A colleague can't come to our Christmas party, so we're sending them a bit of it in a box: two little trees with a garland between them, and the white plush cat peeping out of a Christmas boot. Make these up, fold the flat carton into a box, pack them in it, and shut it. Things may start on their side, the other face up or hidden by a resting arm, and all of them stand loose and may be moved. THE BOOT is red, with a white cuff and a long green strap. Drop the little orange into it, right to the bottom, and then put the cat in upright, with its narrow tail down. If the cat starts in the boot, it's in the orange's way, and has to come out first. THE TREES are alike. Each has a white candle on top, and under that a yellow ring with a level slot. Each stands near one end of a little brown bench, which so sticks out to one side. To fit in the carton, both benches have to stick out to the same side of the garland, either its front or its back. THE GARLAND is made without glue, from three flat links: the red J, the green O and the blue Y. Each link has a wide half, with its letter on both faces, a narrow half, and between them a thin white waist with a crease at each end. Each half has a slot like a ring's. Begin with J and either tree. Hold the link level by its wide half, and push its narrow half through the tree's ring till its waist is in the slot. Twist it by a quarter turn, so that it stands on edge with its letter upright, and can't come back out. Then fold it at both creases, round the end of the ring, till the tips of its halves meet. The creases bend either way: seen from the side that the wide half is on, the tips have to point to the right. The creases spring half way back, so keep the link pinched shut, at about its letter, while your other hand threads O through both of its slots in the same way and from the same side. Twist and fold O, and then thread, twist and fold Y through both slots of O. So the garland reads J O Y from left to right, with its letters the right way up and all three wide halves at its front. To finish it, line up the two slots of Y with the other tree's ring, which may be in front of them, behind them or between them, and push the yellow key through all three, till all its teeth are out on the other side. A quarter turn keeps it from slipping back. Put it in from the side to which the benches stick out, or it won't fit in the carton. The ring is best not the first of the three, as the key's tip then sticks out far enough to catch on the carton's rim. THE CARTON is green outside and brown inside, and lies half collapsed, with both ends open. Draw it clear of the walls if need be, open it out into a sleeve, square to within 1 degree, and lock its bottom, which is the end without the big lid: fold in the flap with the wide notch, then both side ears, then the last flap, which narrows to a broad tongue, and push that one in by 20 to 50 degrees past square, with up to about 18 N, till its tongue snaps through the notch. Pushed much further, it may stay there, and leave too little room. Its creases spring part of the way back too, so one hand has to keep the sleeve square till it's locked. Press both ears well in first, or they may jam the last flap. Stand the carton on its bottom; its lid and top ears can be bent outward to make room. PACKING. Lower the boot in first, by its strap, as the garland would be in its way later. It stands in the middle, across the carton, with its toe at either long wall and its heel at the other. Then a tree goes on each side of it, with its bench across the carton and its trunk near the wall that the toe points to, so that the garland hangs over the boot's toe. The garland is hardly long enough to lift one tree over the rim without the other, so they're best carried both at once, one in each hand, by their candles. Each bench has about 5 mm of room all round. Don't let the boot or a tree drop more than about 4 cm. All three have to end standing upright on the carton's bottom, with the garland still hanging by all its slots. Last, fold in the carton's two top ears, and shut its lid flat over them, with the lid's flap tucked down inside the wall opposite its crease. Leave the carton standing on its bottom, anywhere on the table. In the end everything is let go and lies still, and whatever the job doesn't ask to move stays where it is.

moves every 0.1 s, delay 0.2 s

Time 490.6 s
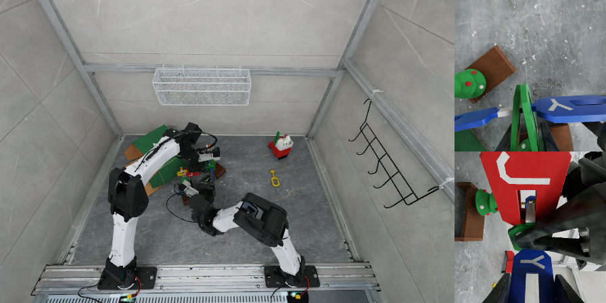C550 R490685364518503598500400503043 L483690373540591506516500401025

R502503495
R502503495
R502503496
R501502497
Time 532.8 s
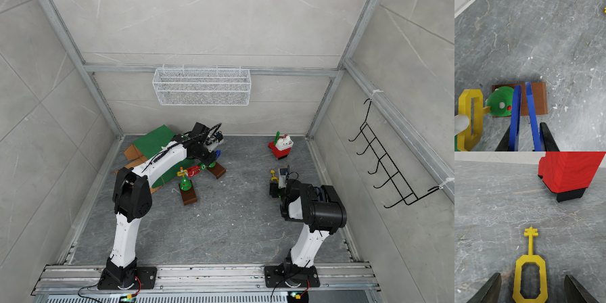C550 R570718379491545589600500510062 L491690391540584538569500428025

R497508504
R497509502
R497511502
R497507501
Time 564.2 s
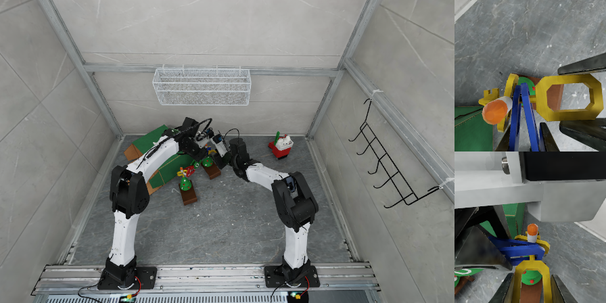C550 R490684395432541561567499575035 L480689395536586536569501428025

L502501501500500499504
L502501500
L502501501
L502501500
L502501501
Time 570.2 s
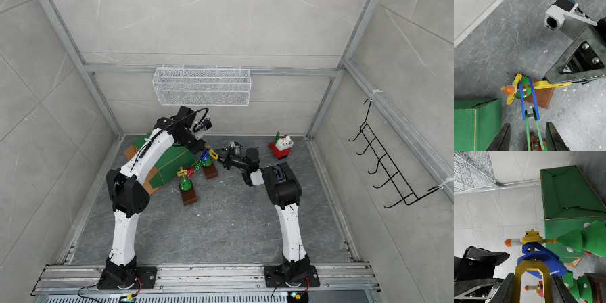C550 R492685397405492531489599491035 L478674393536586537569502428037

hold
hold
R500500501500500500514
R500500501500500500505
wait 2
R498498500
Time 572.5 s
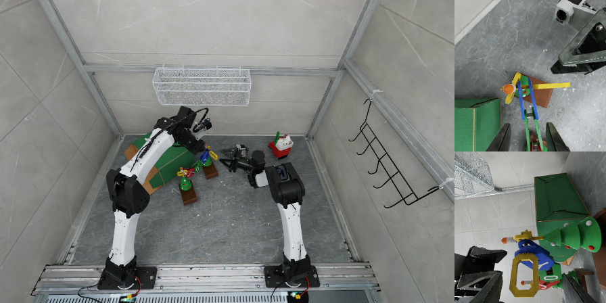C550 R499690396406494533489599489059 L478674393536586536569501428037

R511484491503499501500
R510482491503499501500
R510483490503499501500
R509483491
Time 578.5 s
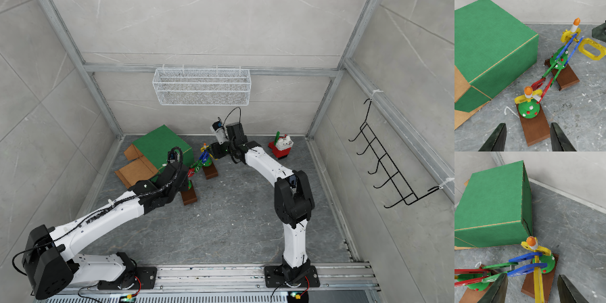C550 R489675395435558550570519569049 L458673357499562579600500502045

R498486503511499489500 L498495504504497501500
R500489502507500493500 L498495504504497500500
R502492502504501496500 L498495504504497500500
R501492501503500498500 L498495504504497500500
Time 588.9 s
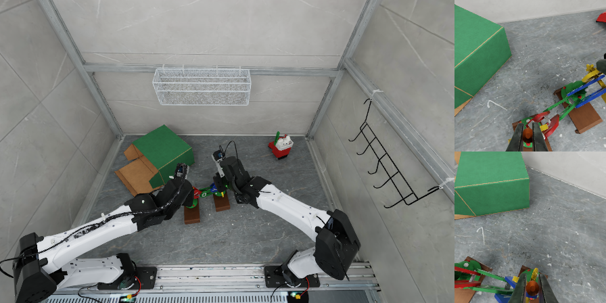C550 R498672357457559568584500554011 L470672343516559579598501479011

R520477471505509506490 L502482485505499494490
R521478471505510506490 L502482484505499494490
R521480474505510506490 L502483486505499494490
R523483472504510505490 L502484485505499494490
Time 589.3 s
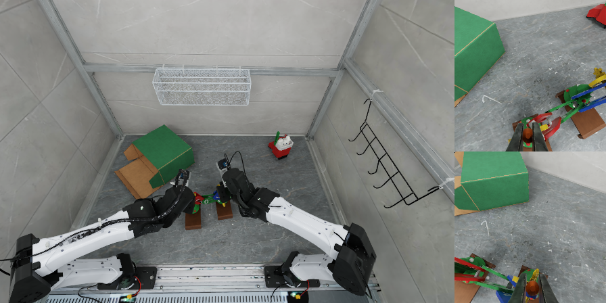C550 R503672345459558570587500550011 L472672337520560578597501474011

R523484474504511505490 L501484486505499494490
R523485475504511505490 L501484486505499494490
R519486485504510505490 L499483492505497494490
R519486490504510504490 L498483495505496494490
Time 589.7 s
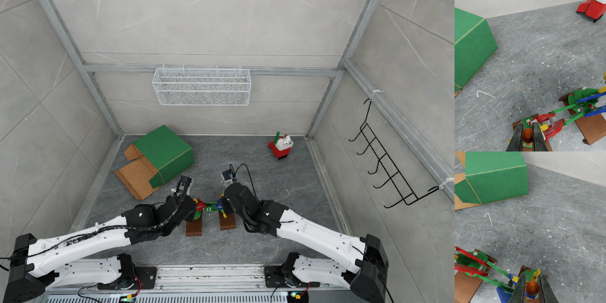C550 R507671334461558572588501547011 L475673330524560576595500469011

R518487492504510504490 L498483497506496494490
R516487490504509504490 L498483497506497494490
R516487491504508504490 L498483497505497494490
R515487495504508504490 L498482499505496494490
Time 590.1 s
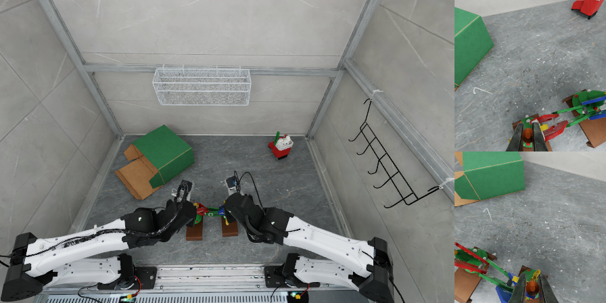C550 R510672329464558573590502543011 L475673327526560576595500468011

R515487497504507503490 L498482499505496494490
R514488497504507503490 L498482500505496494490
R513488497504507503490 L498481500506496494490
R513487497505507504490 L498481500506496494490
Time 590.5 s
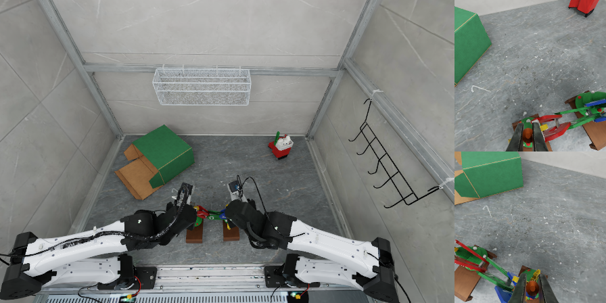C550 R511672326466559573591502541011 L476674325527560575594500467011

R512487499505506504490 L498481502506496493490
R511487502505506503490 L497481504505496493490
R510487504505505503490 L496481505505496493490
R509487505505505503490 L497482505505496494490
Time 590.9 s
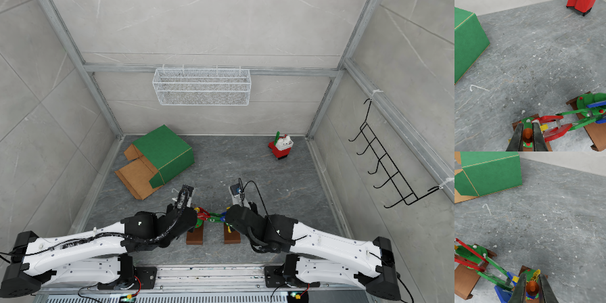C550 R512672324467559574592502539011 L476673324527560575594500466011

R508487505505505503490 L497482504505496494490
R508487505504504503490 L497483504505496494490
R508487505504504503490 L497483505505496494490
R507487505504504503490 L497483505505495494490
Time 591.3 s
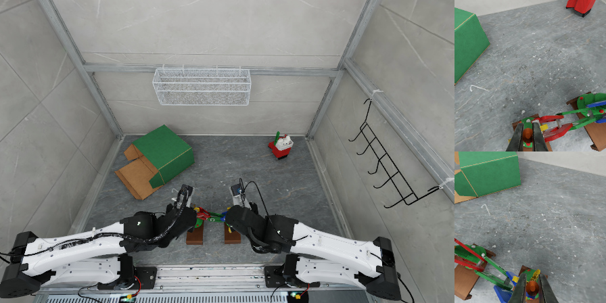C550 R513672324467559574592502539011 L476673324527560575594500466011

R507486505505504503490 L497483505505495494490
R507486505505504503490 L497483505505496494490
R507486505505504503490 L497483505505496494490
R507486505505504503490 L497483505505496494490
R507486505505504503490 L497483505505496494490
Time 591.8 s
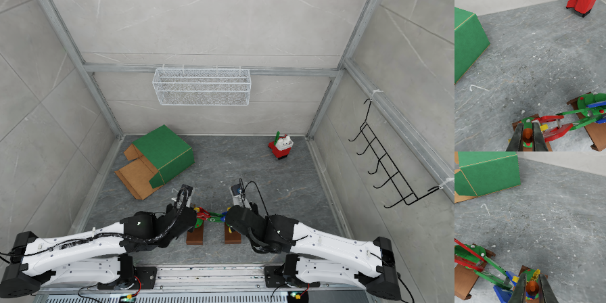C550 R513672324468559574592502539011 L476673324527560575594500466011

R506487504504504503490 L497483505505496494490
R504490504503503503490 L497483505505496494490
R502494502 L498484505505496495490
R500495502 L499487504504497496490
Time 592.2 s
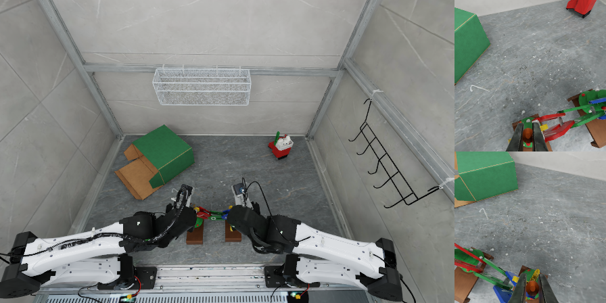C550 R514670324469556577593502536011 L476672324527559576594499467011

R500496502 L501491503503498497490
R500496501 L503492502502499497490
R500496501 L503493501501499497490
R500496501 L503493501501499497490
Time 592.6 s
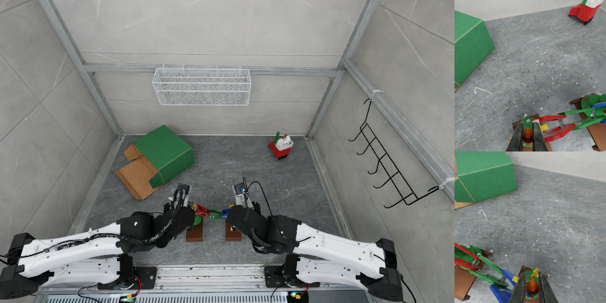C550 R515670325469556577593502536011 L475671325526557578595499469011

R500496501 L503493501501499497490
R500496501 L504493501501500497490
R499496501 L504493501501500497490
R499497501 L504493501501500497490
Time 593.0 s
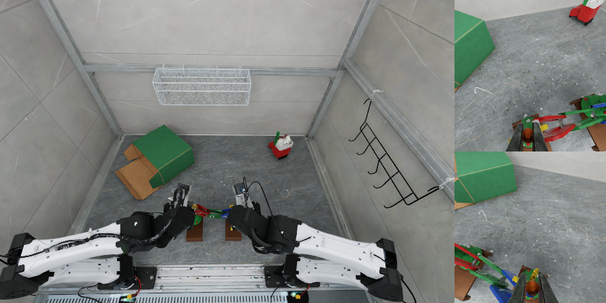C550 R515669325469555577593503536011 L475671325526557578595499469011

R499497501 L504493501501500497490
R498496502501500502490 L504492502502499496490
R497496503502501503490 L505491503503499494490
R498503502501500502490 L504499501502500496490
R499511500500499500490 L503507500500500499490
R500517498498499498490 L500516498498501502490
R500519497497498496490 L500518497497501504490
R499516498497498497490 L501517497497502503490
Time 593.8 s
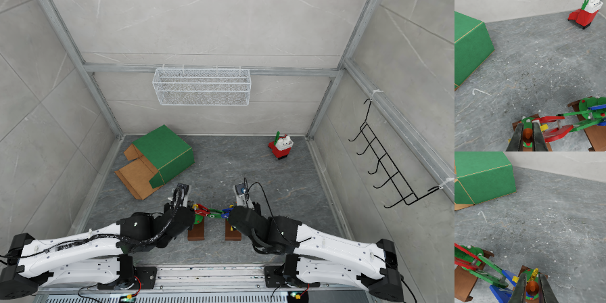C550 R515671325470555578594502535011 L475671325527555579595497470011

R498516498497498497490 L502515497498502502490
R498516498497498498490 L503516497498502502490
R497516497497498498490 L503515497497502502490
R496514498497498499490 L504511497498502501490
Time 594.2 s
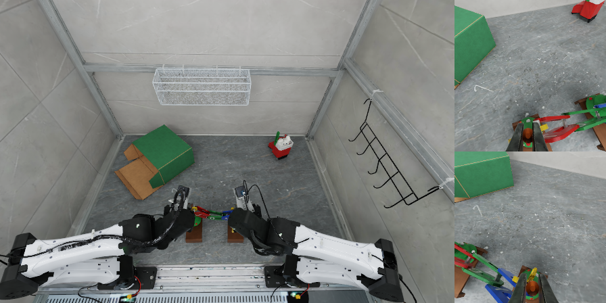C550 R516674324471557577594500535011 L474675325525557578595500470011

R495513498498498499490 L505511498
R495514499498498500490 L505514498
R494514499498498500490 L505514498
R495511499498498500514 L505510498498502500514
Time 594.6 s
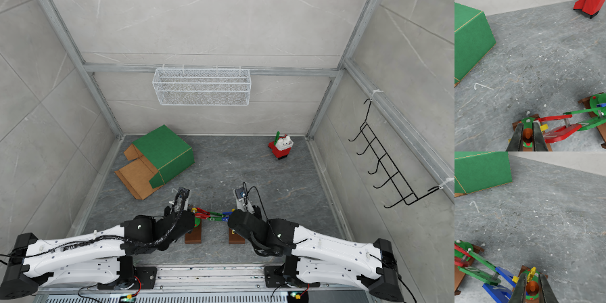C550 R517677324472558577594499535011 L473677325524558578595501470011

R494508499498498501505 L505507498498502500506
R494506499498498501500 L506505498
R497509497497498498495 L502508497497502502500
R499511496497497497500 L501510496497502503500
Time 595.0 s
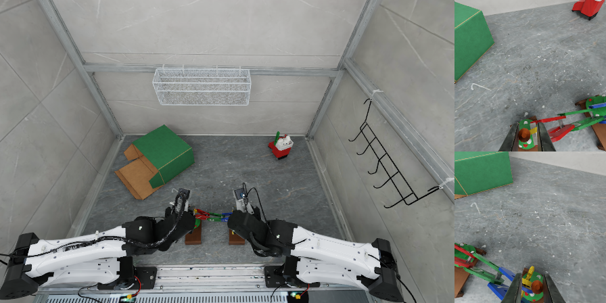C550 R516677325470556578594501535016 L474678325526556579595498470017

R500512497496497496500 L501510496497502504500
R499512496496497496500 L501510496497502504500
R499513496496497496515 L501511496496502504514
R499513495496497496515 L501511495496503504514
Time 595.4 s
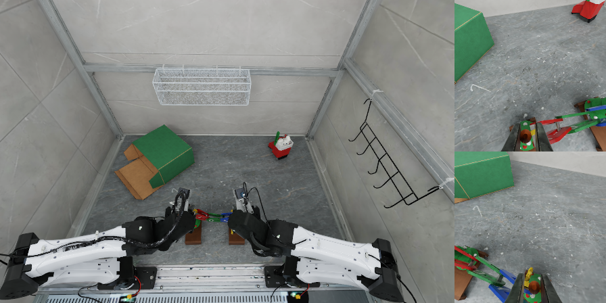C550 R515676325470555578594502535019 L474677325526555579595498470020

R499514496496497496509 L501511495496503504509
R500514496496497495500 L501511495496503504500
R501514496496497495500 L501511495496503504500
R501515496496497495500 L501512495496503504500
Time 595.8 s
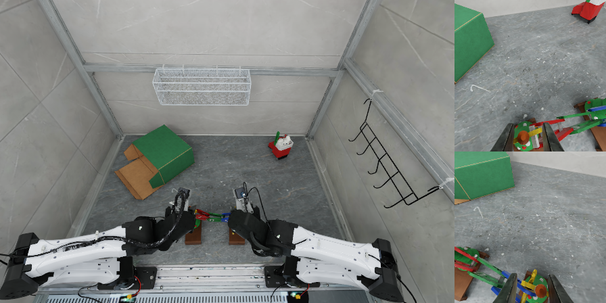C550 R515676325469555578594503535030 L474677325526555579595498470031

R501515495496497495515 L501512495496503504515
R501516495496497494515 L500512495496503505515
R501516495495497494509 L500513495496503505509
R501517496495497494500 L500513495496503505500
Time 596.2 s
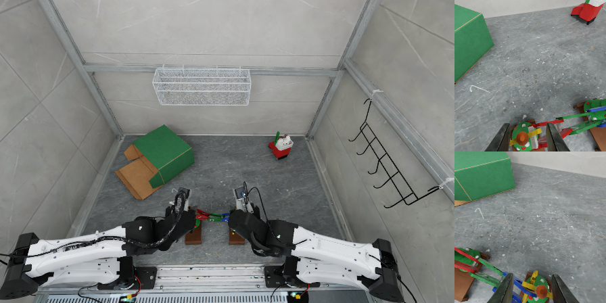C550 R515676325469554578594503535045 L475677326526555579595497470045

R501516496495497494500 L500513495496503505500
R501516495495497494500 L500513495496503505500
R501516495495497494500 L499513495496503505500
R500516495495497494500 L499513495496503505500
R501516495495497494500 L499512495496502505500
R501516495495497494500 L499512495496502505500
R501516495495497494500 L499512495496502505500
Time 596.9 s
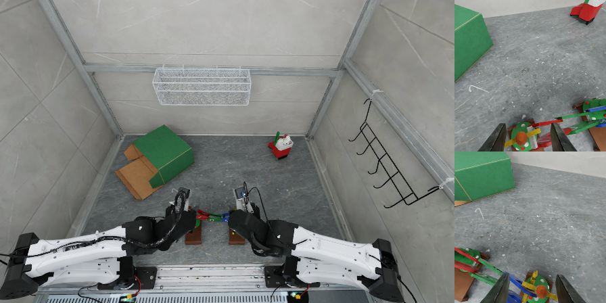C550 R515676325469554578594503535045 L475677325527555579595497470046

R501516495495497494500 L499511496496502505500
R501516495495497494500 L499511496497502504500
R501516495495497494500 L500510496497502504500
R501515495496497494500 L500510496497502504500
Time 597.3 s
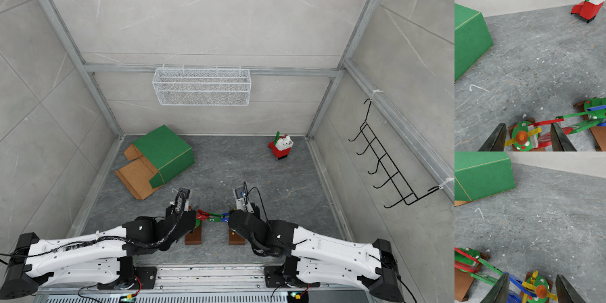C550 R515676325469555578594503535045 L475677325526556579595498470046

R501511496497498496500 L500510496497502504500
R501508498498499497500 L500510496497502504500
R501506498 L500510496497502504500
R501505498 L499509496497502504500
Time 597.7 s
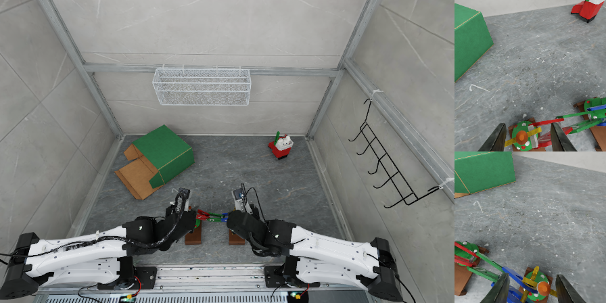C550 R515678324470558576593501536045 L475678325526556579595498470046

R501504499 L499507497498501503500
R501503499 L499504498
R501503499 L499503499
R501503499 L499502499
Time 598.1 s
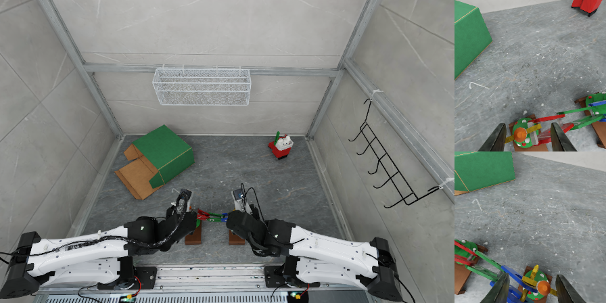C550 R515679324470558576593500537045 L475679324526558577595500469046

R501503499 L499502500
R501503499 L499502500
R501503499
R501503499
R501503499
R501503499
R501503499
R501502499
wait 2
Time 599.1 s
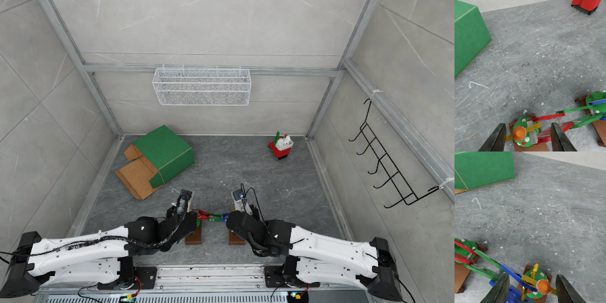C550 R515680324471559575593500537045 L475680324526558577595500468046

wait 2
R505490488 L495492487
R510480475 L491483476
R519470485502497502500 L482479476500498495500
R527461505505498504500 L473475486501494489500
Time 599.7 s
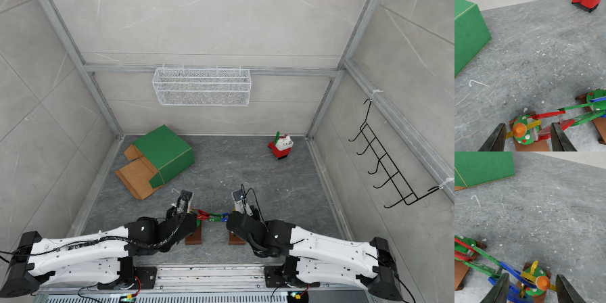C550 R516680320470561573592498540045 L475681320526561575594502466046

R533465526506497504500 L468483500502491485500
R526472530506492502500 L468493508502491486500
R517476530506486500500 L471503511502492487500
R502481520505484501500 L482500510502494489500
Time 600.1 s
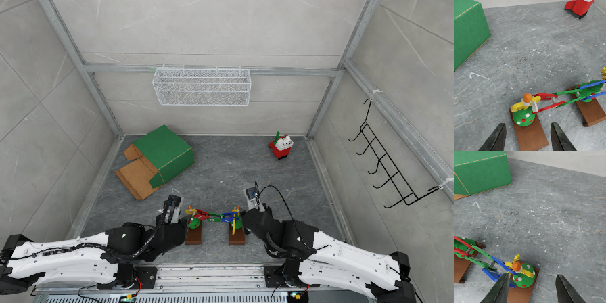C550 R528670325469556577593502536045 L467675316531557576595489469046

R497481519506481501500 L487497509502496487500
R497477522507480503500 L488496510502496485500
R505472530508481504500 L483499512502496484500
R498472523509483504500 L489497508502498488500
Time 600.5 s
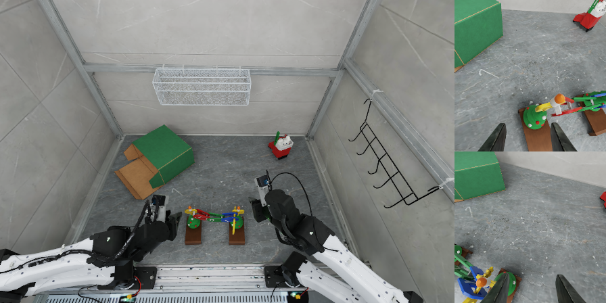C550 R535668333464556575591501542045 L459677319531553579595479477046

R493466522510480505500 L491494509502499487500
R494462524512479506500 L491493511503500486500
R506458533513482506500 L485498514503498485500
R501462526513483505500 L492495510503501487500
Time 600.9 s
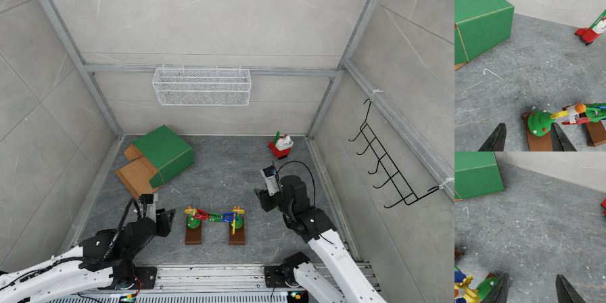C550 R542665343457555572587503549045 L451679323532548582592465485046

R499463524513482505500 L495492511504502487500
R501463525513482504500 L495492513504503486500
R509457532514483505500 L489492517505501484500
R505463526513485503500 L496490512506504487500
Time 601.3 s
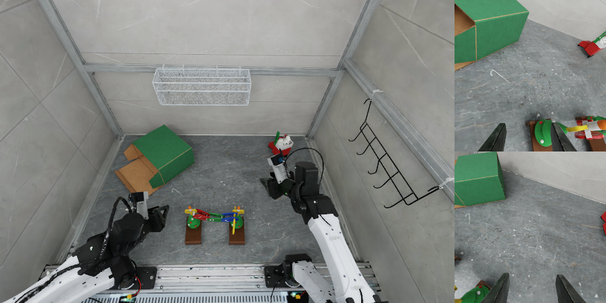C550 R545662350449552569582505557045 L446681327532545583589456490046

R504466524513484503494 L499487513507506487500
R506466524513484503494 L499486516507506486500
R512464531512484504500 L492486521508503484500
R509470524510487503500 L497485516508505487500
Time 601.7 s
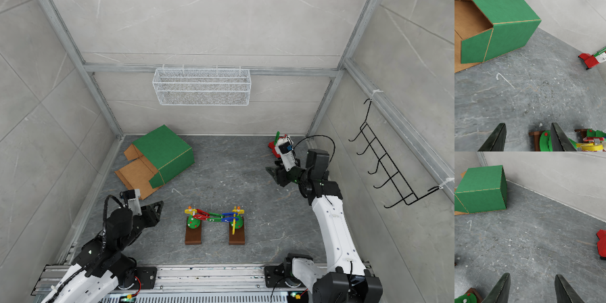C550 R551654362440545567576504565040 L438683333531541586582444497046

R500479510508489502500 L497485520509506486500
R493485498506492501500 L493484526509504484500
R493487496505494501500 L489485527509502485500
R494487497504495501500 L489483529510502483500
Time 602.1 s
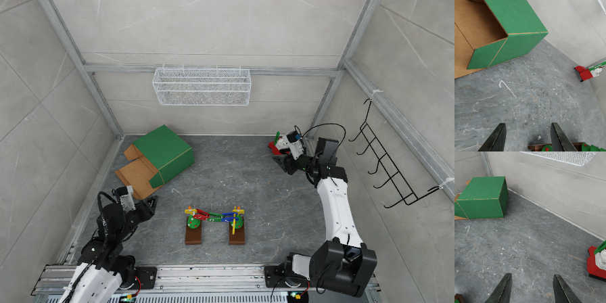C550 R554651367436541565572502569040 L433685338533538587575434500046

R495487498504496501500 L487477531513502482500
R495488498504496501500 L487475529514501484500
R496487499504497501500 L484475530514500484500
R496487499504497501500 L483472532515500484500
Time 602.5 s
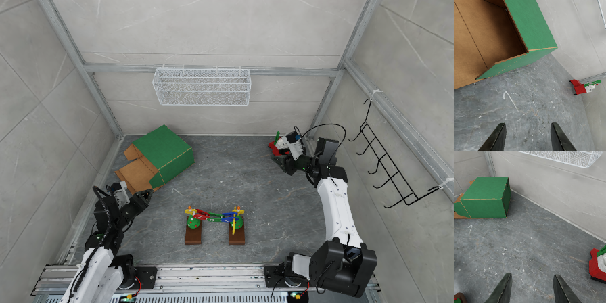C550 R554651366435541564571502570040 L425689347534535587562422507046

R496487499504497501500 L483471530515499487500
R496488499504497501500 L484470528515499488500
R496488499504497501500 L485469527515499489500
R497488499504497501500 L481466529516498489500
